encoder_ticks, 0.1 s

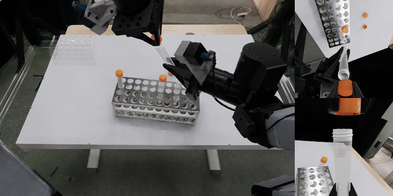R joints 16 68 19 42 -39 -28, 291 -37 205, 58 81 -10, 77 -50 39, 14. L joints -35 94 109 -82 12 -113, 273 0 297, 20 -38 -90, 94 -18 29, 19. Camera -56 14 549, 59 0 -81, 0 -100 0
2228,2822,2263,2526,1609,1727,14,1654,3117,3291,1116,2183,759,19

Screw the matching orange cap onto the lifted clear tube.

2243,2791,2283,2483,1628,1729,7,1654,3117,3291,1116,2183,759,7
